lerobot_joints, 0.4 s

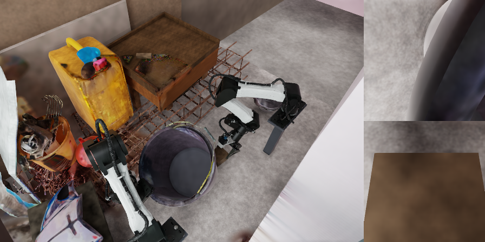R joints 35 180 40 84 -32 -38, 156 -180 64, 8 70 -71, 99 -12 -1, 71. L joints -12 133 31 22 37 -9, 219 253 184, 1 -61 -79, -11 -79 61, 22. Camera -176 461 1188, 44 -44 -78, -71 -71 0
{"right_j1.pos": 35.4, "right_j2.pos": 180.5, "right_j3.pos": 40.2, "right_j4.pos": 83.5, "right_j5.pos": -31.5, "right_j6.pos": -37.7, "right_grip.pos": 75, "left_j1.pos": -11.5, "left_j2.pos": 133.3, "left_j3.pos": 31.2, "left_j4.pos": 21.8, "left_j5.pos": 36.8, "left_j6.pos": -8.8, "left_grip.pos": 23}

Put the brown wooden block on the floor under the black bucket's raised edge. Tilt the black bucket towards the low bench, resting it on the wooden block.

{"right_j1.pos": 40.2, "right_j2.pos": 184.9, "right_j3.pos": 47.1, "right_j4.pos": 86.7, "right_j5.pos": -29.7, "right_j6.pos": -30.8, "right_grip.pos": 54, "left_j1.pos": -11.5, "left_j2.pos": 133.3, "left_j3.pos": 31.2, "left_j4.pos": 21.8, "left_j5.pos": 36.8, "left_j6.pos": -8.8, "left_grip.pos": 0}
